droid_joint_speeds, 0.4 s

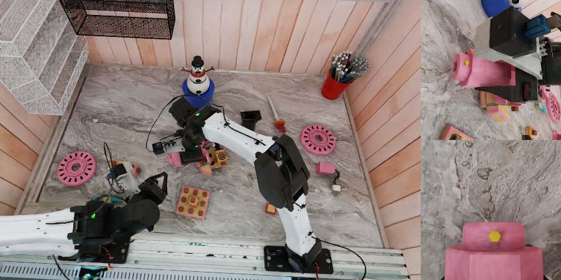R joints 47 123 101 -53 -13 -62, 299 66 73, 1 35 -94, 94 32 13, 60. L joints -78 47 28 -23 -51 -92, 175 114 159, 86 -28 -43, 17 -64 75, 43. Camera -91 -30 853, 50 1 -86, 4 -100 2

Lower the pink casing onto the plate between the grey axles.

[-0.14, 0.07, 0.05, -0.04, -0.33, -0.09, 0.48, 0.00, 0.00, 0.00, 0.00, 0.00, 0.00, 0.53]
